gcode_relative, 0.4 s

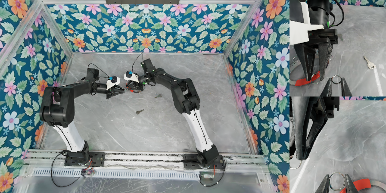R 413 108 52, -16 86 -48, 99 16 -4, 23. L 363 133 93, 13 -91 -40, -99 -15 1, 14. Camera -117 -24 879, 49 3 -87, 2 -100 -2

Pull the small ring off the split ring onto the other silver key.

T1 G91 G1 X0.1 Y2.2 Z-14.2 A-7.5 B-1.0 C-3.6 S16.9
T2 G91 G1 X-35.0 Y-37.6 Z-13.1 A2.0 B0.5 C-0.1 S9.1
